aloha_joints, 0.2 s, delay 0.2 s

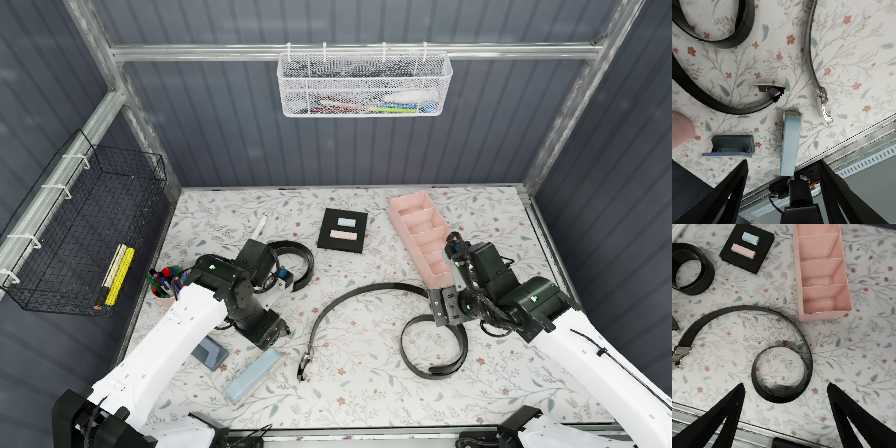R joints 31 64 63 -59 9 14, 245 -189 200, 51 13 -85, 25 -97 0, 87. L joints -24 75 67 -76 1 12, 207 205 155, 10 -7 -99, -60 -80 0, 71. Camera -111 44 898, 62 0 -78, -1 -100 -1
[-0.423, 1.304, 1.174, -1.321, 0.016, 0.205, 0.76, 0.547, 1.112, 1.103, -1.033, 0.152, 0.245, 0.93]

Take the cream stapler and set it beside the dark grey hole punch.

done
